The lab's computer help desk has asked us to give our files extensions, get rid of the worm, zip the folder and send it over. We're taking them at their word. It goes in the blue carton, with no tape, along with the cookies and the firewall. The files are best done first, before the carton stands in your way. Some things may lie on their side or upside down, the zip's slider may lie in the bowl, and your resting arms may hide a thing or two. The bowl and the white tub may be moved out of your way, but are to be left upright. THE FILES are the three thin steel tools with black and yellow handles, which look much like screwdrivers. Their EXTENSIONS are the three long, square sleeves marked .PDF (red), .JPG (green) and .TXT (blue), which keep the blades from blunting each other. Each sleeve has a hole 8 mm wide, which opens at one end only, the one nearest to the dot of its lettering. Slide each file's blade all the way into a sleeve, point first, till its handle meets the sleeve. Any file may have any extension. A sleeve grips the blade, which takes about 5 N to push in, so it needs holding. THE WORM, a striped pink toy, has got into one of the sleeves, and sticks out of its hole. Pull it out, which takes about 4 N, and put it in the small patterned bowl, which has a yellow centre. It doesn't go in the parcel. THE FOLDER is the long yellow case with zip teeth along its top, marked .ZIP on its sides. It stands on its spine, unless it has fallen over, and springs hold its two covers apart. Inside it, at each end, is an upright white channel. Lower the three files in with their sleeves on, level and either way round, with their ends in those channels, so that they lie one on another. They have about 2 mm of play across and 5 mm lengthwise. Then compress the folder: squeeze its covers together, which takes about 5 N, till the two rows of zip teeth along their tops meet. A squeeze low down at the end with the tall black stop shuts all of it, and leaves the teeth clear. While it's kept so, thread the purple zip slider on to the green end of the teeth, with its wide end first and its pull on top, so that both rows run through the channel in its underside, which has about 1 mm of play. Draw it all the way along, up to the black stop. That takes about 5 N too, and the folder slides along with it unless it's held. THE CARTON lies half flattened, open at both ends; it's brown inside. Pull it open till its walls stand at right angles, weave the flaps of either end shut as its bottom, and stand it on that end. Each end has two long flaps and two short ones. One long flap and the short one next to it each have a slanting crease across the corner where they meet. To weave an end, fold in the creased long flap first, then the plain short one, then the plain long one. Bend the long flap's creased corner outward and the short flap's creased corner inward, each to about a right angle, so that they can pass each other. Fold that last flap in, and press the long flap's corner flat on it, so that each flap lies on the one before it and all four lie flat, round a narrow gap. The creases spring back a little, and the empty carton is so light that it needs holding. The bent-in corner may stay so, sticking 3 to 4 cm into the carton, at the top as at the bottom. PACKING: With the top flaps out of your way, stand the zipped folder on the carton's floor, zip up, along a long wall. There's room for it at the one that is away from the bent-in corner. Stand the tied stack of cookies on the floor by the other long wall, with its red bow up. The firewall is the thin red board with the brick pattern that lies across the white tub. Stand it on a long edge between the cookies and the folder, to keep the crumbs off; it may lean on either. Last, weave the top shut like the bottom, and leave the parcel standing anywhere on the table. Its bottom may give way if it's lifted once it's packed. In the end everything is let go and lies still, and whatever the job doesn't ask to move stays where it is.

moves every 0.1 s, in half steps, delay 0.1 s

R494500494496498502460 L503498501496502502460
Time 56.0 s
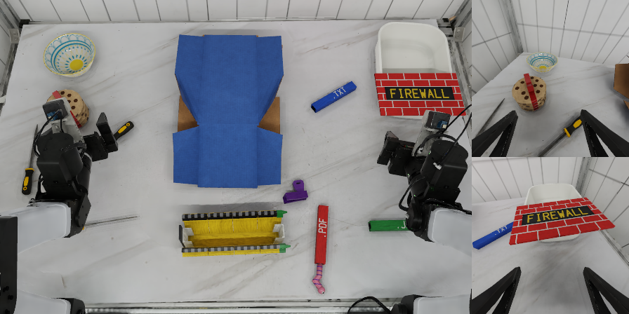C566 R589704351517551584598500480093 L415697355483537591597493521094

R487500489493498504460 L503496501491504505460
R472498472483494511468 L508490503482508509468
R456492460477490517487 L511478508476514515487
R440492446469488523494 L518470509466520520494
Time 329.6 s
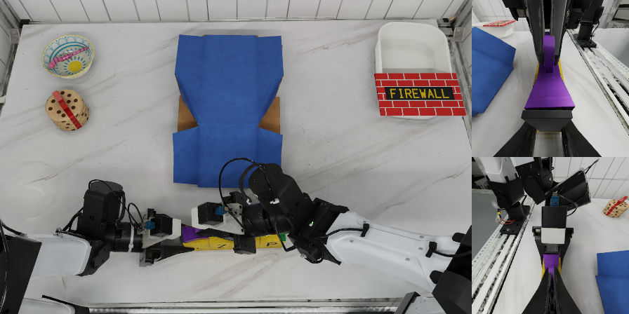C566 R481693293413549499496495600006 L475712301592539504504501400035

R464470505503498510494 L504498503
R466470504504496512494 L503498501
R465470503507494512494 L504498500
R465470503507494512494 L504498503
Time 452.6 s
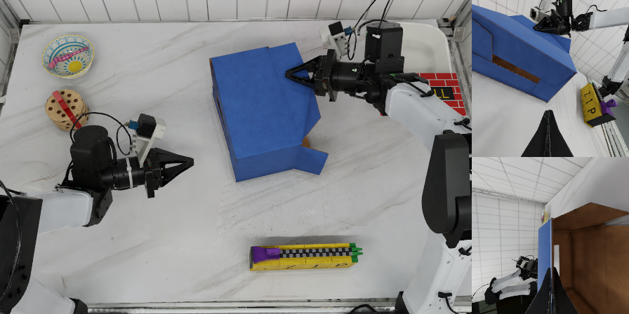C566 R523676374410534526537592508002 L475696333594523525533452419000

R486498496 L493502486
R486498496 L493502486
R486498496 L493502486
R487498498 L493502486
R487498498 L493502486
R486498496 L496502488
R486498496 L497502490
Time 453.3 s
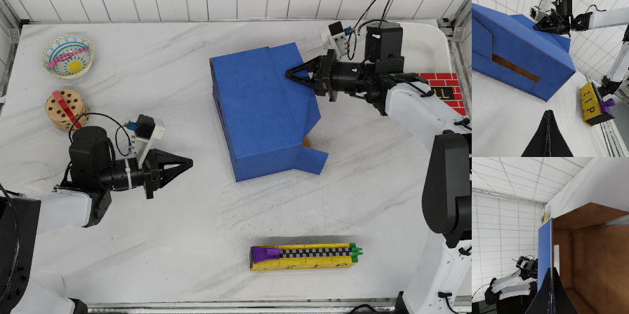C566 R523676374410534526537592508002 L475696333594523525533452419000

R486498496 L497504490
R487498498 L497502490
R487498498 L497502490
R486498496 L497504490
R486498496 L497502490
R487498498 L497502490
R487498498 L497502490
R486498496 L497502490
R486498496 L497502490
R486498496 L496502493
R486498496 L497502495
R487498498
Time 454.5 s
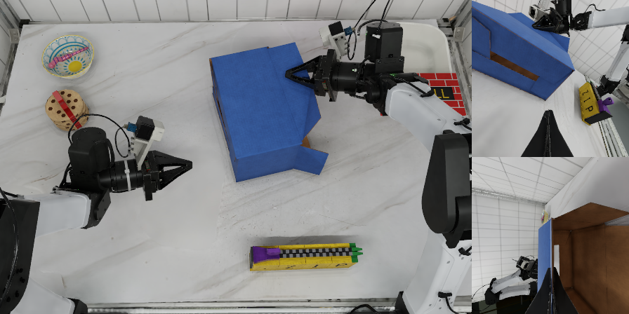C566 R523676374410534526537592508002 L474696332594523524533451419000

R486498496
R486498496
R487498498
R487498498 L494498501499496503500
R486498496 L489494501498492505500
R486498496 L476486506497482511500
R487498498 L463484511494474519500
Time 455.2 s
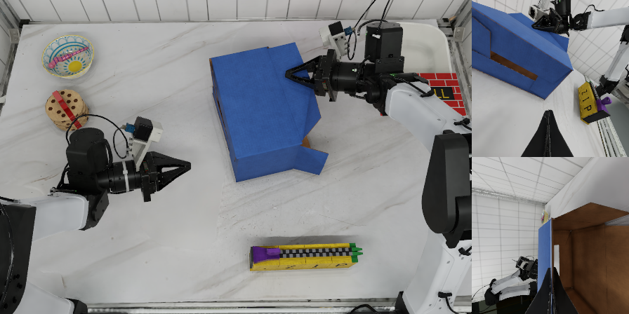C566 R523676374410534526537592508002 L473695331594523525534451420000

R490488489503498494498 L449484515491464525500
R493478483504498491498 L443488516485458531500
R498466471507500483498 L438492519482456534500
R505454463507502478498 L435492523481454537500
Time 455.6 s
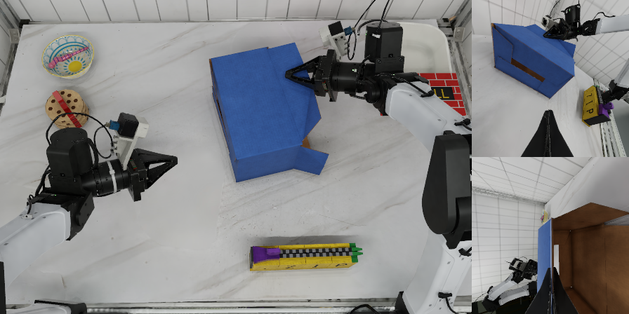C566 R522676374410536526539592510002 L467688331587532538549455426000

R516448444506504468498 L432490525482454539500
R525442428501506463498 L430490521480454540500
R533438412499508460498 L426490519479456543500
R533428404498510462498 L423488518479456543500
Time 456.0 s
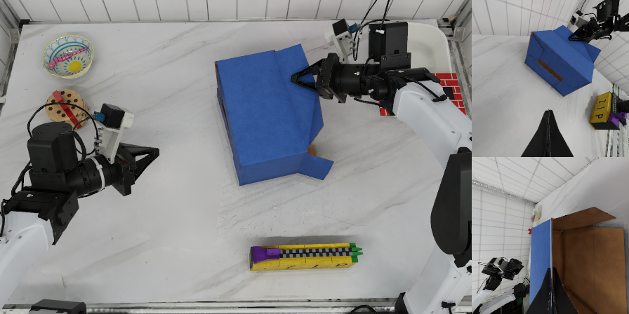C566 R525675369420551531557581515002 L458682332571547552570461440000

R530428403499510464498 L423486516480456544500
R530432407499510469498 L421484513483456545500
R513448421498510471498 L420482511484456547500
R498460431498510474498 L421478510484458547500
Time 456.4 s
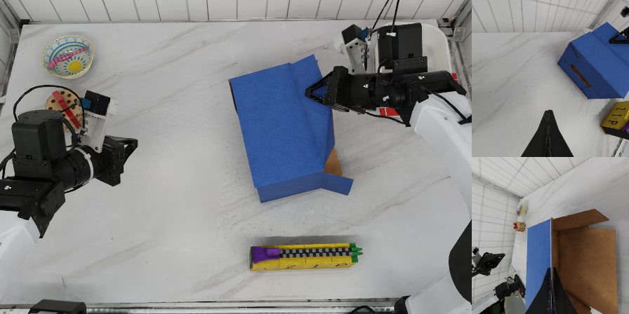C566 R530670357435567536575564517002 L448677334550562560586472457000

R469462446496510480498 L423474509484460547500
R452460455496510484498 L427474507484462547500
R444454466499512485498 L438486506485468540500
R441444474500514487498 L448496505486474534500
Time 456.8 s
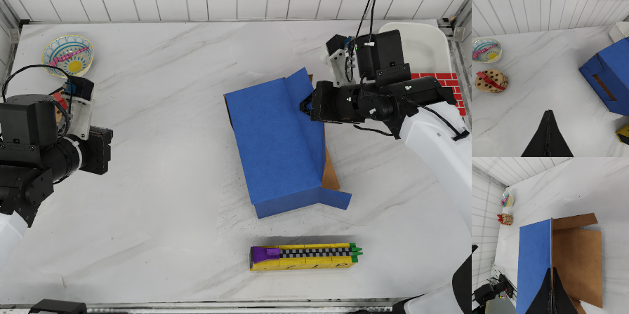C566 R525672350448578536585548520002 L438670335526572564596489474000

R441444479501516488498 L464504501490482523500
R444452484499518489498 L477502503492488515500
R444462484499520489498 L488498507497492511500
R444468484499520489498 L492494511499494507500
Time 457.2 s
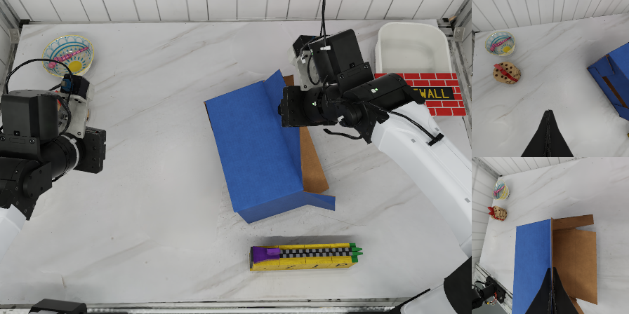C566 R515670347459583538591534525002 L433671333515578561598497480000

R444472484499520489498 L495492512501494506500
R444476484499522489498 L496490514503496505500
R446480483499522489498 L496490514503496505500
R447486481499522489498 L498490513503496505500
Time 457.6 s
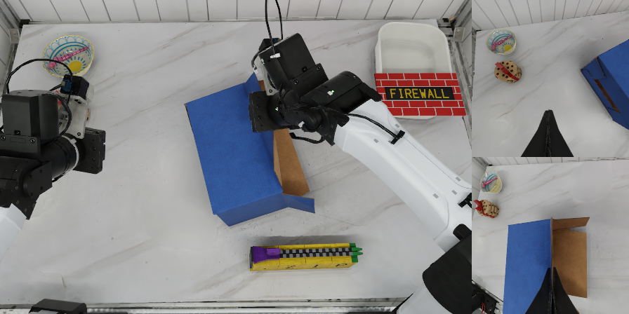C566 R504672346471586541594519527002 L433671333514578560598497481000

R450490479499522489498 L498490513503496505500
R452494478499522489498 L498490513503496505500
R455498479499522489498 L498490513503496505500
R457500478499522489498 L498490513502496504500
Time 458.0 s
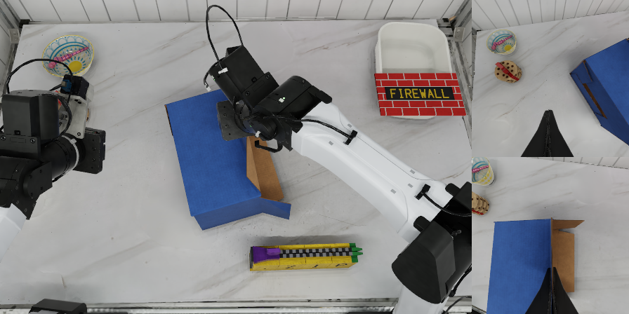C566 R495675345483588545596504527002 L433671333513578561598498481000

R475492479496522497498 L498490513
R479492477495520498498 L497492511
R482498478496522500498 L496494509
R475502479496520500498 L496494509
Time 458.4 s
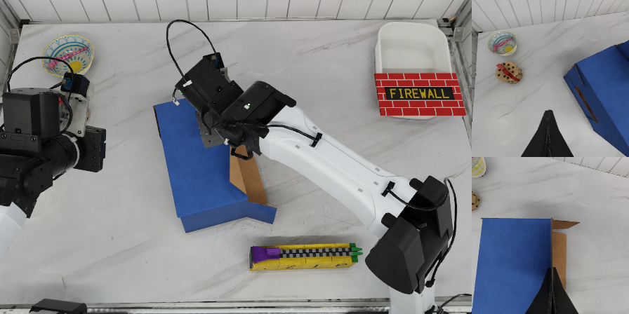C566 R489678345492587548596494526002 L433670334513578561598498481000

R482506478494520501498 L496494509
R487512480495520498498 L497494508
R490516481495520498498 L497494508
R487522480495520498498 L496494509
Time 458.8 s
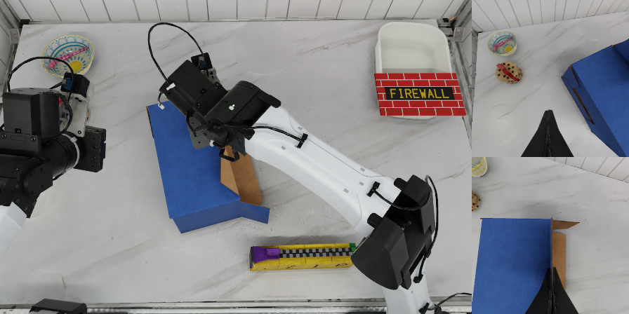C566 R486677344495587549596491526002 L433670334513578561598498481000

R485526481495520498498 L496494509
R483532480494520497498 L496494509
R483536480495522496498 L497494508
R487538480494522497498 L497494508
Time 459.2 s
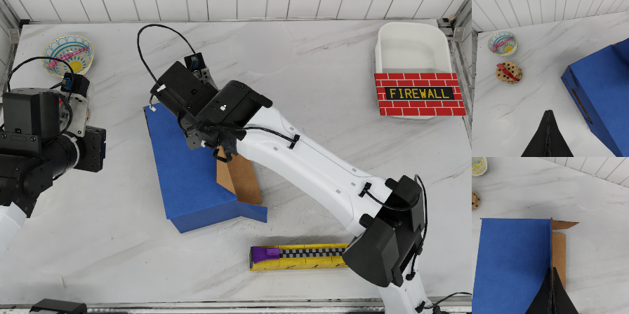C566 R484676344498586550596487526003 L433670334513578561598499481000

R494540480491522500498 L497496506
R497542481489522501498 L497496506
R497542481490520503498 L498496505
R497542481489520501498 L498496505
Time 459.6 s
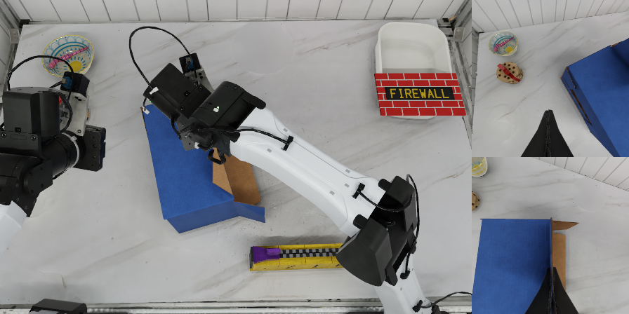C566 R483676344499586551596486526003 L433670334512578561598499481000

R497542481489520501498 L498496505
R497542481489520501498 L498496505
R497542481490520503498 L498496505
R500542482490520503498 L498498505
R500542482489520501498
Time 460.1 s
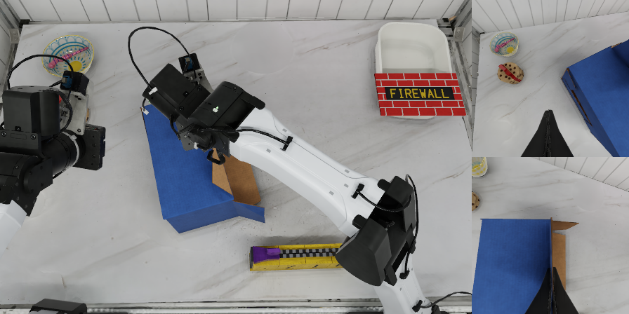C566 R483676344499586552596485526003 L433670334512578561598500482000

R499542480490520503498
R499542480490520503498
R500542482490520503498
R500500500500500500498 L500500500
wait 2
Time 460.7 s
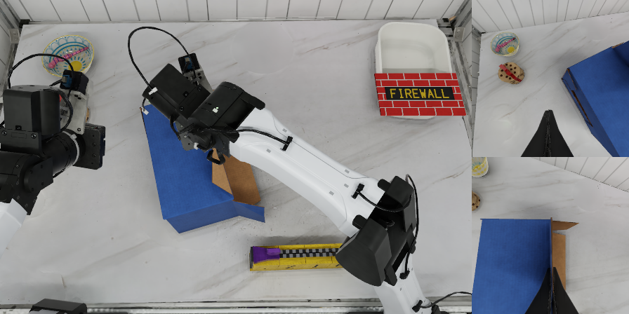C566 R483676344498585552595485527003 L432670335511578561598500483000

R507502496498508501498
R512504496497510499498
R512504496497510499498
R512504496497510499498
R512504496497510499498
R512502496497510499498
R512504496497510499498
R512502496497510499498
R512504496497510499498
R512504496497510499498
R512504496497510499498
R512504496497510499498
R512502496497510499498
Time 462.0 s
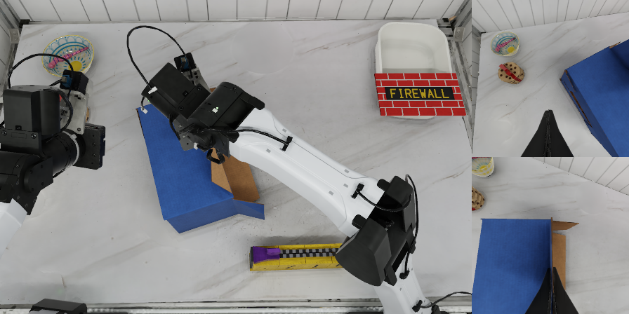C566 R482676344497585552594486530003 L432670335511578561598500483000

R509502495498510501498
R507502496498506501498
R505502497
R505502497
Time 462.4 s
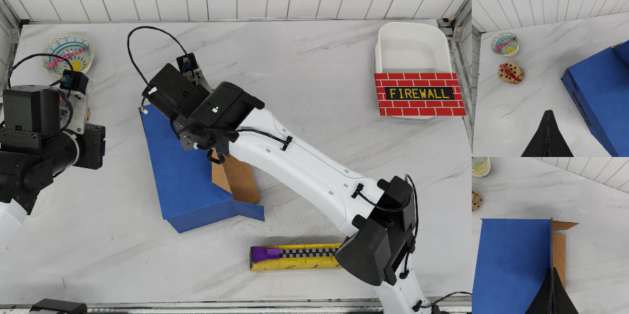C566 R482676344498585552595485528003 L432670335511578561598500483000

R505502497
R505502497
R505502497
R505502497
R505502497
R505502497
R505502497
R505502497
R504502498
R502500499500502500498
R500500500500500500498
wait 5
R500500500500500500540
R500500500500500500540
R496496497499500503531
R492478497501500511507
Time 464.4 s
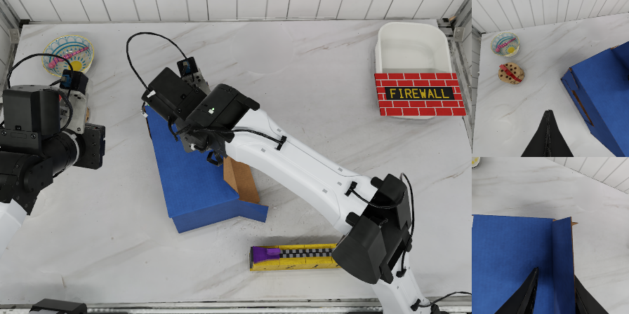C566 R484679344503586551594480527042 L432670335511578561598500483000

R490470498502500512500
R489472497502500512500
R489472497502500512500
R489472497502500512500
R489472497502498512500
R489472497502498512500
R487454498503498514500
R487434498506498515500
R487412498508498516500
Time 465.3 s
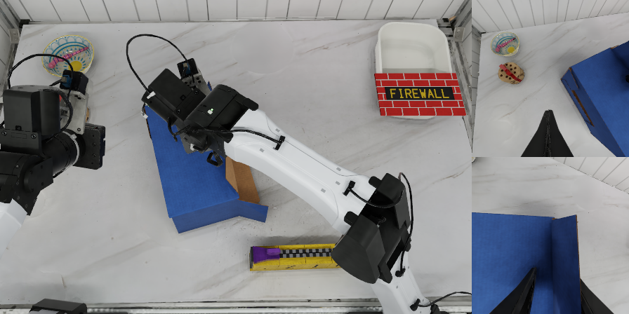C566 R484679344504586551594480527047 L432670335511578561598500483000

R487398498510498515500
R490412494511498512500
R494434492508498507500
R499454489506496503500
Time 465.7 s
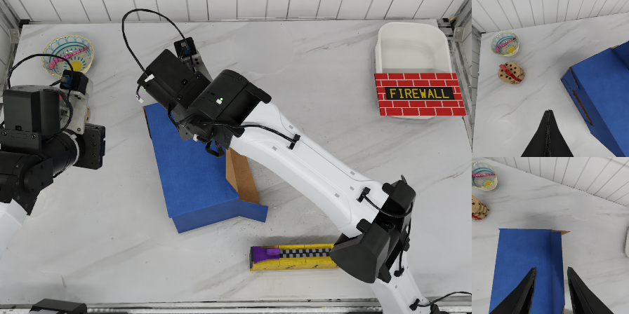C566 R483666345498582557595484526047 L432670335511578561598500483000

R499452494508496507500
R513454495505498509500
R526452493502498512500
R554456492498500517500
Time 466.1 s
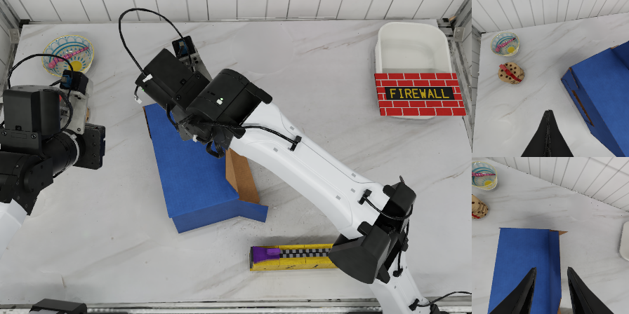C566 R483664345500582558594481527047 L432670335511578561598500483000

R576452489496500522500
R597446496495502530500
R602444500494500535500
R598452498492498536500
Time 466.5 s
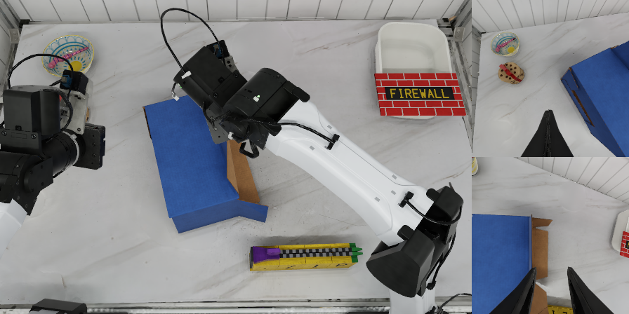C566 R497666343503585552595481526047 L432670335511578561598500483000

R593462496492496536500
R571468494493492533500
R557470492494490531500
R528466494499490528500
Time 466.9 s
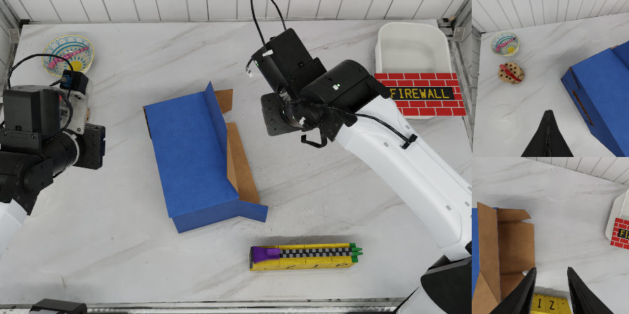C566 R518665343499589545597490522047 L432670335511578561598500483000

R512466493501490524500
R495464496505490522500
R487462498507492521500
R486462499508494519500
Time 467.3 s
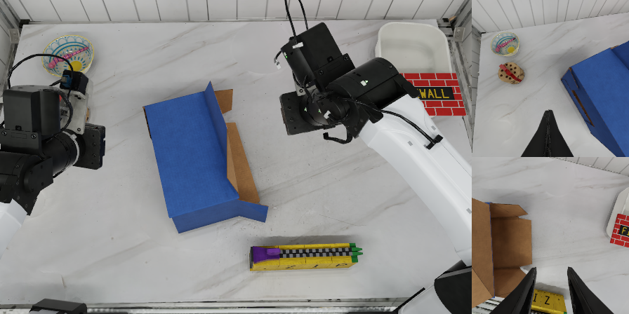C566 R524665342494591541597496525047 L432670335511578561598500483000

R486460499509496518500
R487460500509496518500
R488460499509498518500
R488460499509498518500
R488460499509498518500
R488460499509498518500
R488460499509498518500
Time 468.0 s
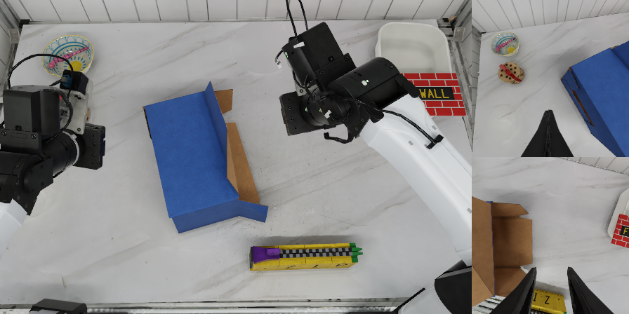C566 R524665342492591540597497526047 L432670335511578561598500483000

R489464501508498516500
R492478502506498511500
R495492503
R495500503
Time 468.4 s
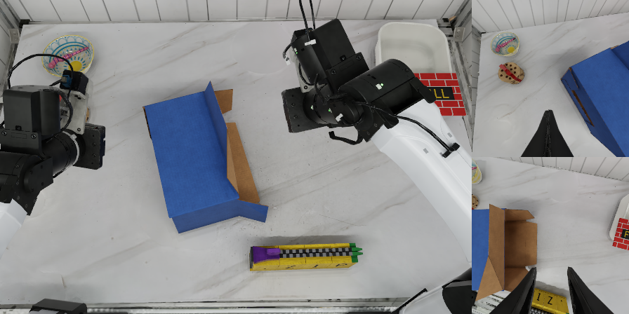C566 R523660341486589544596502526047 L432670335511578561598500483000

R497500504
hold
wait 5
R493506499501500493492
R486514496503500485492
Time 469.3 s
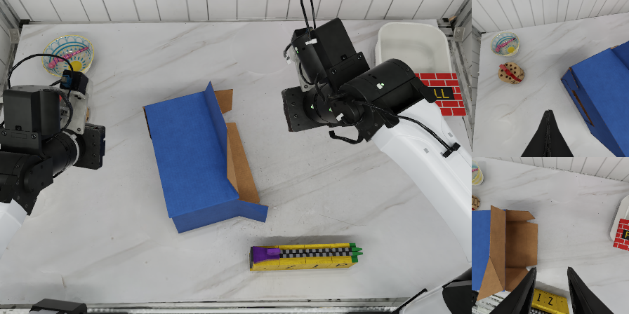C566 R523660342486589544596502526045 L432670335511578561598500483000

R476526488507500471500
R467538484512500458500
R467550484511502449500
R476556488511506444500
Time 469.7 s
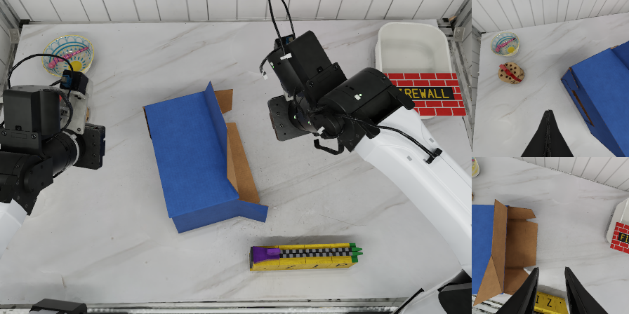C566 R517662339493587548595491530040 L432670335511578561598500483000

R494552492511510449500
R503544494512510455500
R517536498511510469500
R525540500507508478500
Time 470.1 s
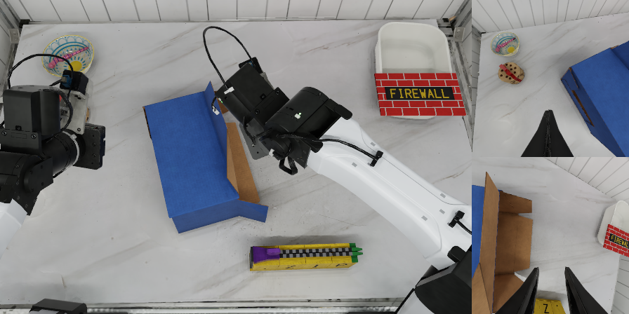C566 R513670337511585552591470529040 L432670335511578561598500483000

R525546505503508485500
R520538508504506491500
R513522507506504494500
R513518507506504494500
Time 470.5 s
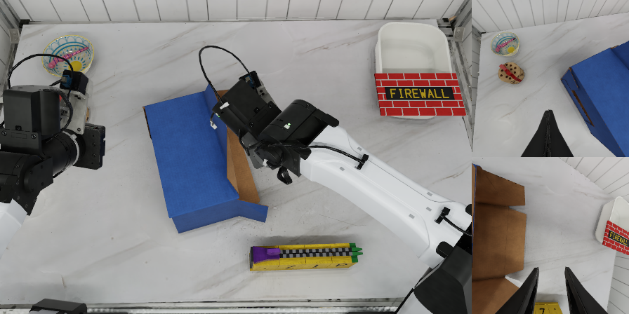C566 R516677337517584552589465528040 L432670335511578561598500483000

R515512508506504494500
R517510507506504494500
R519510506506502494500
R519508506506502494500
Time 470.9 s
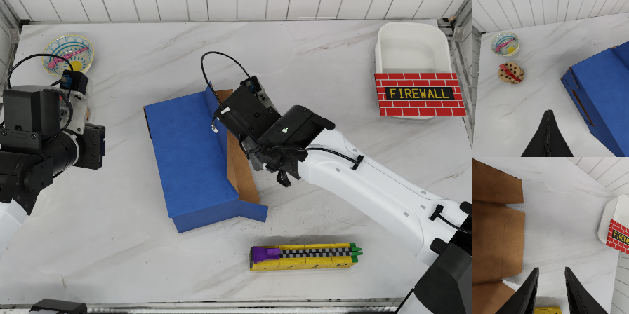C566 R516681337517584552589465528040 L432670335511578561598500483000

R518506504504502495500
R516500505505502497500
R514496504505502497500
R512494501505502497500
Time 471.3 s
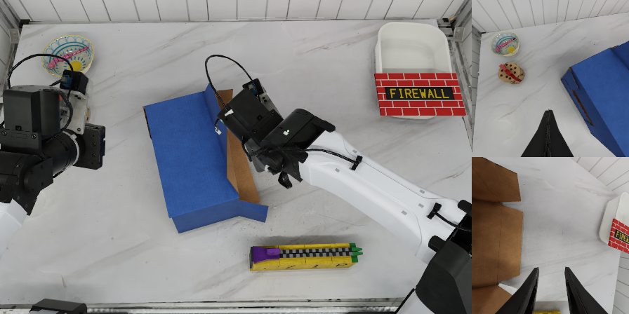C566 R517684338518584552589464527040 L432670335511578561598500483000

R511492499504502495500
R511492499504502495500
R512492498503502494500
R512492498504502495500
R512492498503502494500
R512492498503502494500
R512492498503502494500
R512492498503502494500
R512492498503502494500
R512492498503502494500
R512492498503502494500
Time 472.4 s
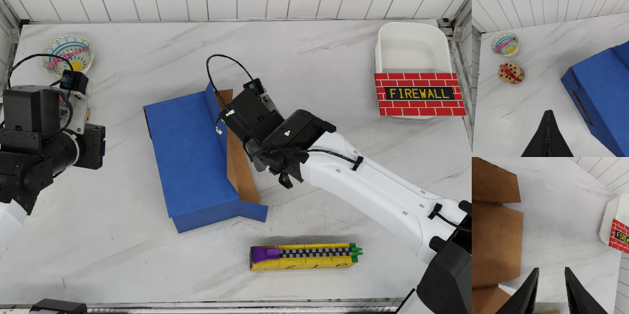C566 R517684338517583553590464527040 L432670335511578561598500483000

R510494497
R509496495
R507498496
R507500496
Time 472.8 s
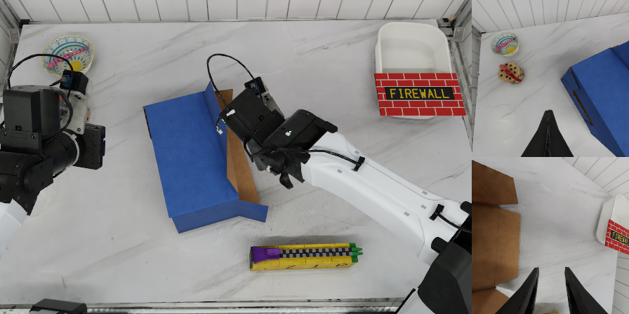C566 R518683339519582554589463525040 L432670335511578561598500483000

R504502495
R504502495
R504502495
R504502495
R504502495
R504502495
R504502495
R503500496
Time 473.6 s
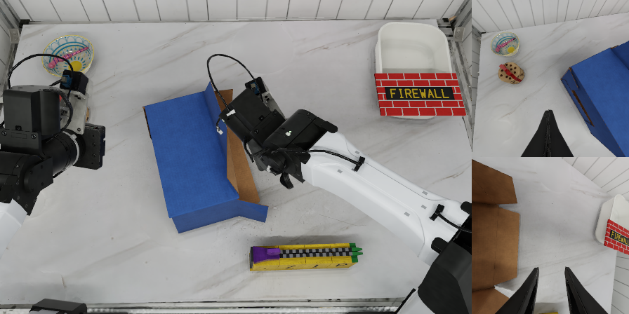C566 R518683339519582554589462525040 L432670335511578561598500483000

hold
hold
hold
hold
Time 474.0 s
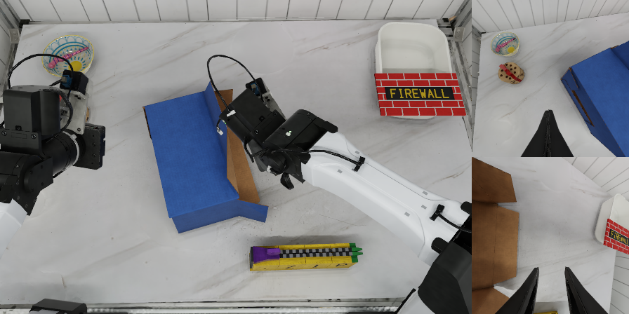C566 R519683338520582553589462525040 L432670335511578561598500483000

R500500500501500502460
R500500500501500502460
R500500500501500502484
hold
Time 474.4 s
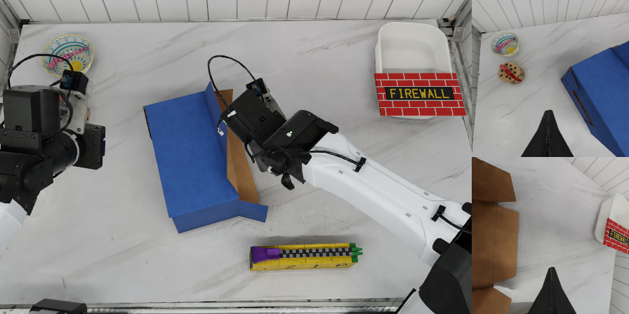C566 R519683338520582553589462525000 L432670335511578561598500483000

hold
R496502502
R496500502
R496500502
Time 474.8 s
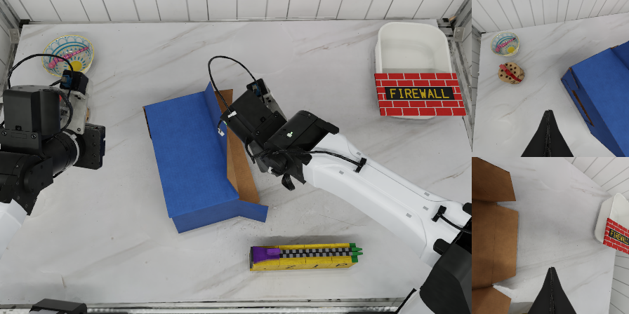C566 R519683338520582553589462525000 L432670335511578561598500483000

hold
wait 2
R498498501500500500540
R498500501500500500540
R498500501500500500524
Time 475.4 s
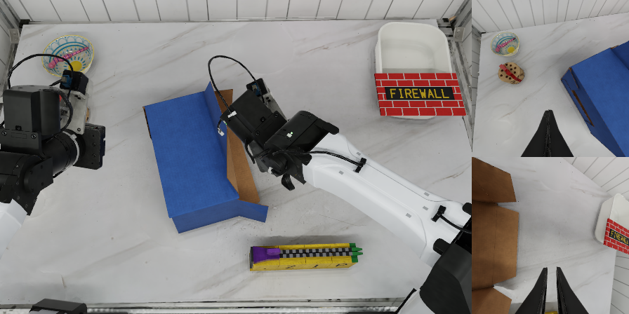C566 R519683338520582554589462525027 L432670335511578561598500483000

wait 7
R496488500
R490476498
R485458497
R480448492
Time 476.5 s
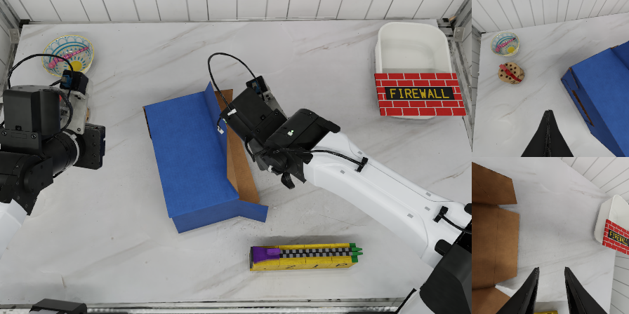C566 R518680339519582555589463525039 L432670335511578561598500483000

R480450488
R483460484492500493500
R489470483491500491500
R491474482490500489500
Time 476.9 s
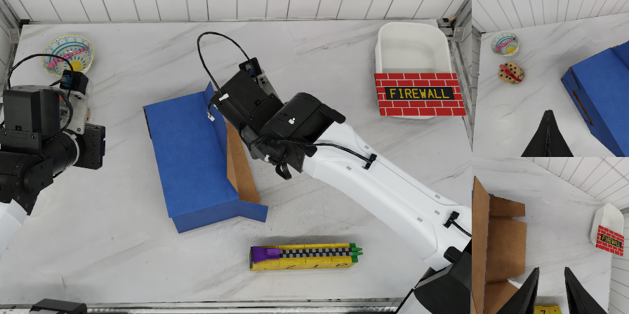C566 R514669339516581557591465524039 L432670335511578561598500483000

R495486482490500489500
R497496486492500489500
R502510487492500489500
R502514490493500490500
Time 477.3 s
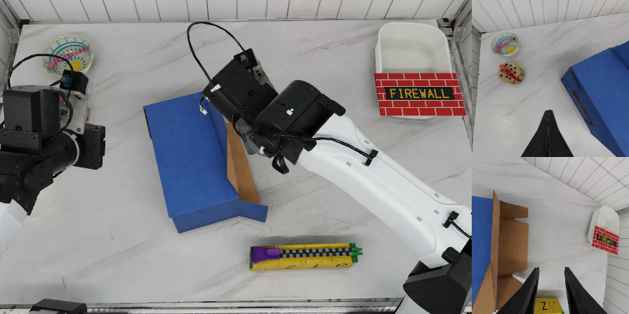C566 R513663338516581556590465525039 L432670335511578561598500483000

R499516494494500492500
R497514495496500493500
R495512496497500495500
R494512497497500495500
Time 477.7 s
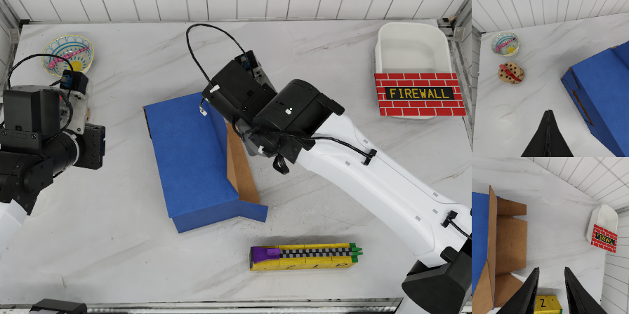C566 R513663337518582555590464525039 L432670335511578561598500483000

R496514497497500495500
R496514497497500495500
R496514497495500496500
R495514498495500496500
R495514498495500496500
R495514498495500496500
R496512497495500496500
R500518500497498495500
R504524503497496495500
R514536509498494496500
R521542514498492496500
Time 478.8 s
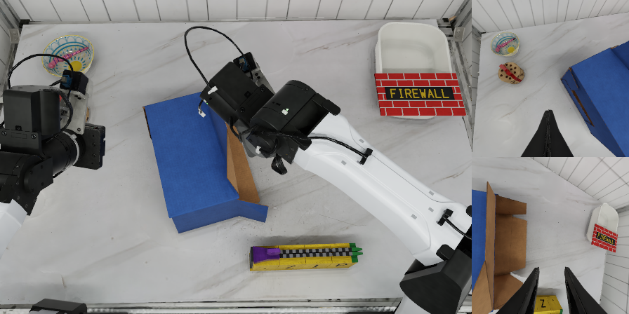C566 R513666337519582554589462526039 L432670335511578561598500483000

R521534514501492502500
R516520517503492505500
R508516511505494509500
R503522510504494507500
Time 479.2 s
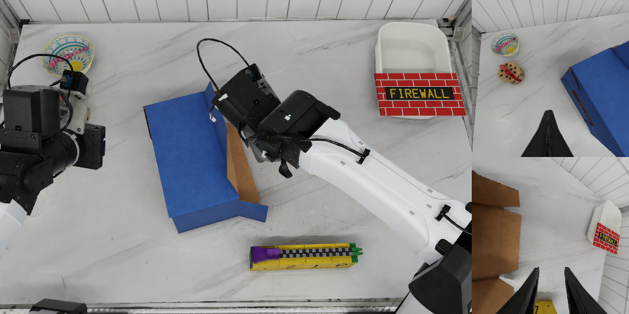C566 R518673339521582553587460528039 L432670335511578561598500483000

R505528509501496506500
R505528509501496506500
R504516507502496508500
R502512504502496508500
